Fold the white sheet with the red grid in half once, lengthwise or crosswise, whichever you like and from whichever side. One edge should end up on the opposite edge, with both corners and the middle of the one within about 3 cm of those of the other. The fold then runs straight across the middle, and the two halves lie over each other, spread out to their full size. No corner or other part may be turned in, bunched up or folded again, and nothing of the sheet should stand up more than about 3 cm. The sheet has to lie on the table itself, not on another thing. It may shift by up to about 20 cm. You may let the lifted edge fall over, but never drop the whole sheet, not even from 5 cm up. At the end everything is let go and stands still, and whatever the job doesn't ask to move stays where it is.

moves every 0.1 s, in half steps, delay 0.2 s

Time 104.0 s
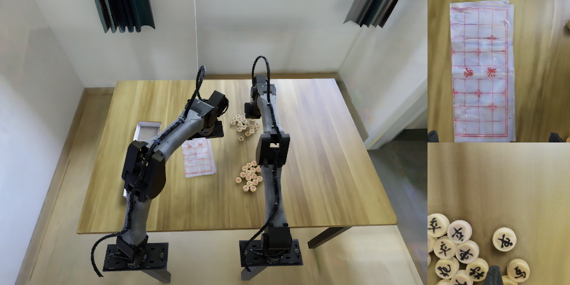C556 R549727440497596529600502502000 L493700395494592538599501513092

R520490531514500497500
R520494528513500496500
R514502520508500497500
R507508513
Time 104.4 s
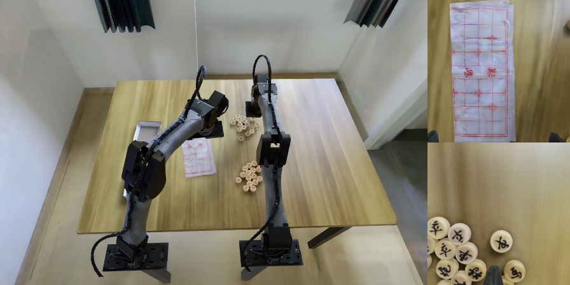C556 R551724443498594533600502503000 L493700395494592538599501513092

R503508506
hold
hold
R499496501
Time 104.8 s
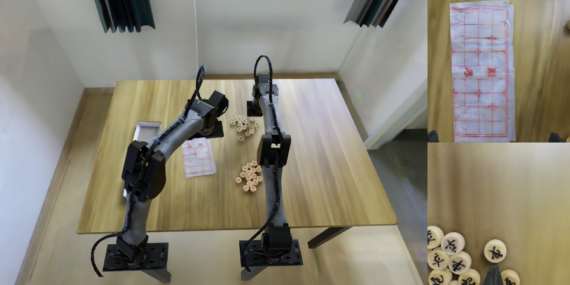C556 R551726444498594534600501503000 L493700395494592538599501513092

hold
R500496500
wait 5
R499500504506500500500
R500504508511500500500
R500514517508502500500
R501526504
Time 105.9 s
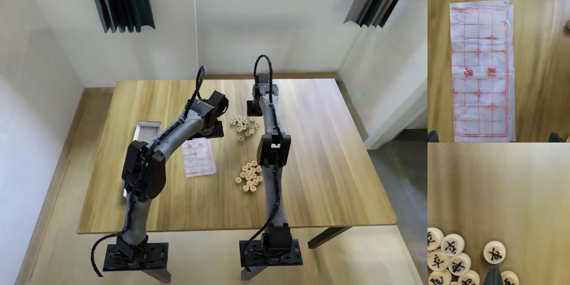C556 R552724446498593538600501503000 L493700395494592538599501513092

R500534486489500500500
R500518489492500500500
R499510493
R499502496
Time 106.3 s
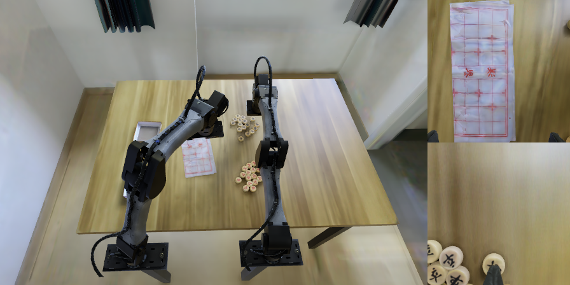C556 R552727447498592539600501503000 L493700395494592538599501513092

R500496497
R500496497
R500496497
R500496497
R500496497
R500496497
R500496497
R500496497
R500496500
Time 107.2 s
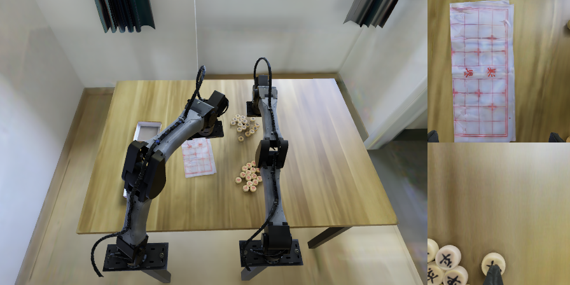C556 R552728446498593538600501503000 L493700395494592538599501513092

R500496500
R500494503
R499488504
R499490504
